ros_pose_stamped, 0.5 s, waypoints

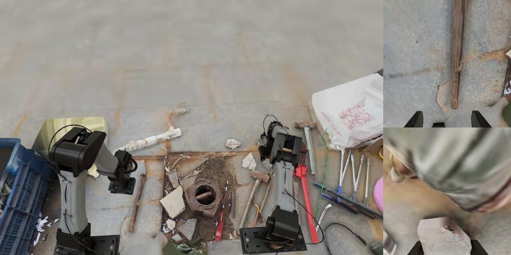R 437 -466 20, -13 0 -99, 6 -100 -1, 47. L 252 245 158, -1 0 -100, -14 -99 0, 49. Camera -112 -46 1201, 55 -2 -83, -5 -100 -1
right_pose: {position: {x: 0.4367, y: -0.4658, z: 0.0197}, orientation: {x: -0.997, y: -0.029, z: 0.066, w: 0.002}}
right_gripper: {position: 0.0469}
left_pose: {position: {x: 0.2523, y: 0.2448, z: 0.1578}, orientation: {x: -0.997, y: 0.073, z: 0.005, w: 0.001}}
left_gripper: {position: 0.0492}

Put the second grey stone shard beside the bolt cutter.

right_pose: {position: {x: 0.4365, y: -0.4664, z: 0.0197}, orientation: {x: -0.997, y: -0.029, z: 0.067, w: 0.000}}
right_gripper: {position: 0.0639}
left_pose: {position: {x: 0.2522, y: 0.2448, z: 0.1581}, orientation: {x: -0.997, y: 0.072, z: 0.006, w: 0.001}}
left_gripper: {position: 0.0504}
